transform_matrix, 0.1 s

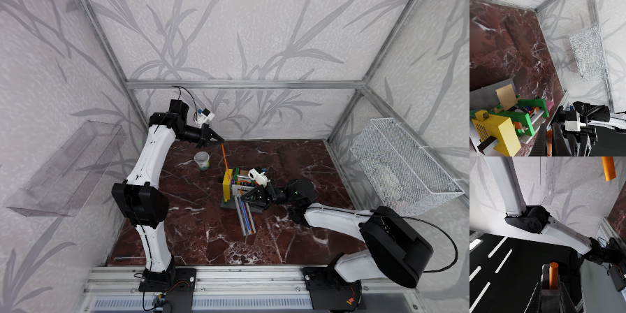R 196 26 282, -18 97 15, 7 16 -98, 16. L 418 110 329, 12 -89 -44, -35 -45 82, 5. Camera -51 61 800, 64 -1 -77, -1 -100 0
right matrix: 0.981 0.071 -0.180 0.196 0.167 0.160 0.973 0.026 0.098 -0.985 0.146 0.282; gripper: 0.016
left matrix: 0.929 -0.350 0.117 0.418 -0.057 -0.449 -0.892 0.110 0.365 0.822 -0.437 0.329; gripper: 0.005

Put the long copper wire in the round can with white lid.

right matrix: 0.982 0.082 -0.171 0.197 0.155 0.170 0.973 0.025 0.108 -0.982 0.154 0.285; gripper: 0.000
left matrix: 0.824 -0.517 0.231 0.434 -0.066 -0.492 -0.868 0.126 0.563 0.700 -0.440 0.335; gripper: 0.000
